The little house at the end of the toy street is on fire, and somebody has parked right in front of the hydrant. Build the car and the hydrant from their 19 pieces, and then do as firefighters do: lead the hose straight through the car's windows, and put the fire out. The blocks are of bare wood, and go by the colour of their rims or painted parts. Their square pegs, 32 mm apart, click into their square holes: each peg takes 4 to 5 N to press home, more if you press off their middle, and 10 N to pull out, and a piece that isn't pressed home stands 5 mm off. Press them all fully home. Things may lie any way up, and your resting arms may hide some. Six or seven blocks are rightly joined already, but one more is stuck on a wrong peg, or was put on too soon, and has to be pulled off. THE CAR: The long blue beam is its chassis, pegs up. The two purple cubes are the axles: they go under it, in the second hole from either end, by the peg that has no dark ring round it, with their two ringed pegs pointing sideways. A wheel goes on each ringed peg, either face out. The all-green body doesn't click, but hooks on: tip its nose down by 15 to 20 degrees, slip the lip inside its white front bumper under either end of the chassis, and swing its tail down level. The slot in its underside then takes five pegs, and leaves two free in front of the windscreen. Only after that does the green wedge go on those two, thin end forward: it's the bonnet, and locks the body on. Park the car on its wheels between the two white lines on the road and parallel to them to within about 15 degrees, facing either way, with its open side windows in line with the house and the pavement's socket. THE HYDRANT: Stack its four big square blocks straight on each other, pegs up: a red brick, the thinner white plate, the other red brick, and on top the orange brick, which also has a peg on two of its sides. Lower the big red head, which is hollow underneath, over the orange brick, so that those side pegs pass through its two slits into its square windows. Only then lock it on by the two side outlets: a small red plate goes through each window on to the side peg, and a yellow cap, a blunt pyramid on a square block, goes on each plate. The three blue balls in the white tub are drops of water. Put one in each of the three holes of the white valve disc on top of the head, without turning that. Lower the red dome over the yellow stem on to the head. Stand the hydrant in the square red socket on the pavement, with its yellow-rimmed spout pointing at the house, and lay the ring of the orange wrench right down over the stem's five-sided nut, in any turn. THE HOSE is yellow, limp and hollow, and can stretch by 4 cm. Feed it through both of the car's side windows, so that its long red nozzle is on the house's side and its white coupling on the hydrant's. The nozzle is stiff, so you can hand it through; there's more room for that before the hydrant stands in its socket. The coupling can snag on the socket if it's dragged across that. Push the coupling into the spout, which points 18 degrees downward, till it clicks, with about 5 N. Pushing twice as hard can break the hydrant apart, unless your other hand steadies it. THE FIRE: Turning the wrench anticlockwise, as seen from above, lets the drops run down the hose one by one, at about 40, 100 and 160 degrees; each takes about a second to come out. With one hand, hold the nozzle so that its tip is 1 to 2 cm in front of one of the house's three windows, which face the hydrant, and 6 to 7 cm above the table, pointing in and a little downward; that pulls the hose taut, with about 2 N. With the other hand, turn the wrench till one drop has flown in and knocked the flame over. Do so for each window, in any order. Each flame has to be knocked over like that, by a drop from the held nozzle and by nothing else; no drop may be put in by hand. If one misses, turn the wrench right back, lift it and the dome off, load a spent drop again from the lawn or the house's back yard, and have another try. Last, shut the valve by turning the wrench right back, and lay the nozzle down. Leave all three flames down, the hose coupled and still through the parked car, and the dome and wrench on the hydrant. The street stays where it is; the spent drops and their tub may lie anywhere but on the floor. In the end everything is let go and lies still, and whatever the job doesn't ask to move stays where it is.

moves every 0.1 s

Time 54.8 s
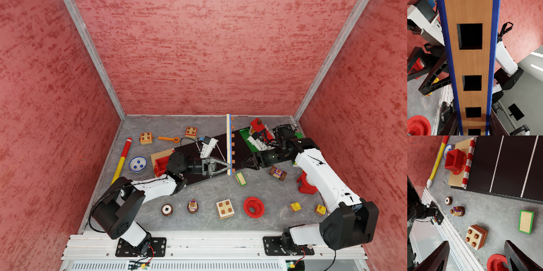C551 R545669350427567512563561548065 L527648336598481491479419445031

R491464494502497520500 L503504501
R490458493503497522500 L503504501
R489455494503497524500 L503504501
R491464497502497520500 L502502500
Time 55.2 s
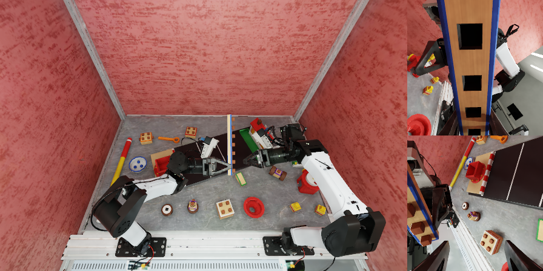C551 R544659348416552513551569551065 L527650337598482491480418447031

R492463497502497521500
R492465497502497520500
R494467498501498519500
R494470497501498518500
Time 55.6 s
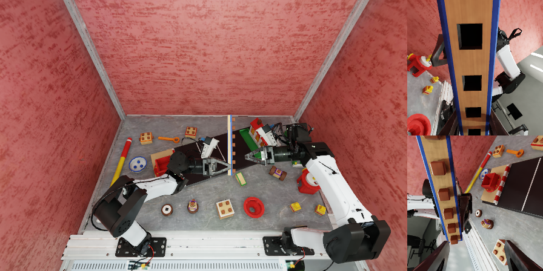C551 R542649347409538514540575554065 L527650337598482491479418447031

R495475497500497516500
R495480499500497514500
R496482500500497512500
R497487501500498510500
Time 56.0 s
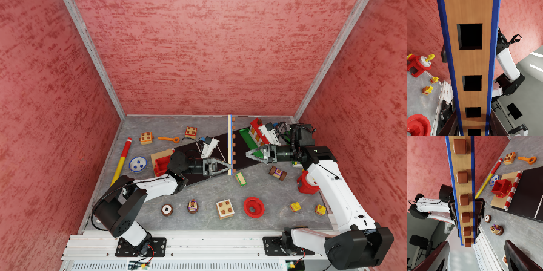C551 R541644346405528514531578554065 L528649336598481490479418447031

R495488501500498508500
R494490502500498507500
R492490502500498507500
R492492502500498506500
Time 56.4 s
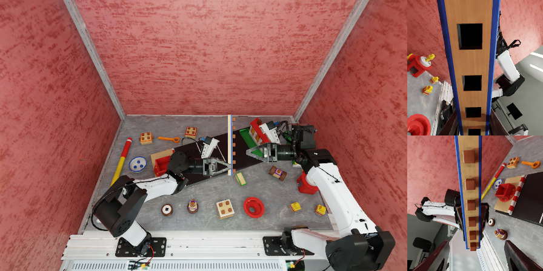C551 R540642347404524515528579554065 L528650336598481490479418447031

R492494500500497505500
R495494501501497504500
R497497501500498503500
R497498500500498503500
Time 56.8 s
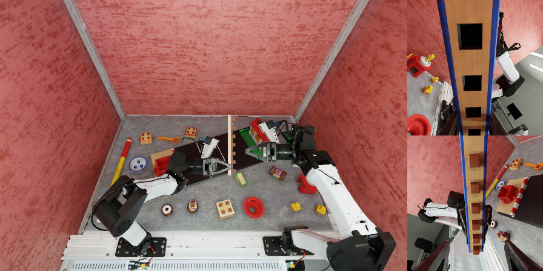C551 R539640347404522515526580554065 L528650336598481490479418447031

R497499500500497502500
R497499500500497502500
R497499500500497502500
R497499500500497502500
R497499500500497502500
R497499500500497502500
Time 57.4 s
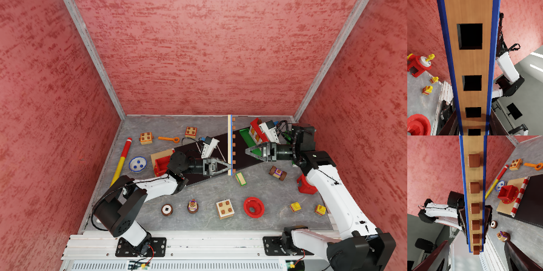C551 R539640347403521515526580554065 L528650336598481490479418447031

R497499500500497502500
R498500500
R498501501
R499502502
